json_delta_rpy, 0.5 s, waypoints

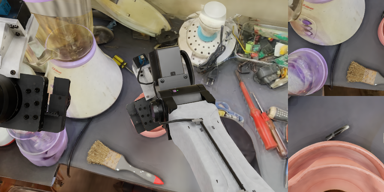R 394 14 73, 37 22 -90, 56 -83 2, 86. L 281 185 304, 48 1 -88, -1 -100 -2, 95. Camera 123 -1 666, 45 6 -89, 14 -99 0

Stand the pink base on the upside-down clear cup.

{"right": {"position": {"x": 2.8, "y": 3.3, "z": -3.1}, "rotation": {"roll": 1.0, "pitch": 1.3, "yaw": -0.5}, "grip": 0.78}, "left": {"position": {"x": 0.0, "y": 0.0, "z": 0.1}}}
